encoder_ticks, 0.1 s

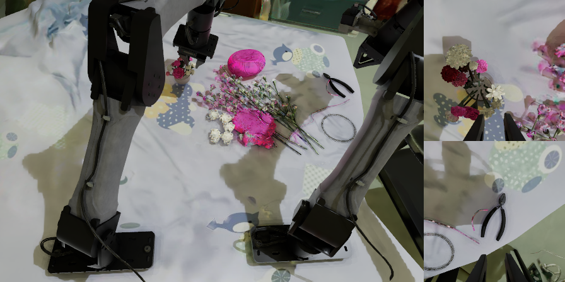R joints -33 131 125 -74 -12 -80, 427 -431 119, 26 10 -96, 73 -68 12, 23. L joints -26 140 134 -77 -12 -10, 468 15 87, 20 15 -97, -25 -95 -19, 24. Camera -80 -2 562, 52 -4 -85, -5 -100 2
1673,3534,3469,1202,1907,1135,23,1757,3640,3571,1176,1911,1938,24

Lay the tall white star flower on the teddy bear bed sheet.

1673,3534,3469,1202,1907,1135,22,1762,3638,3569,1176,1911,1944,25
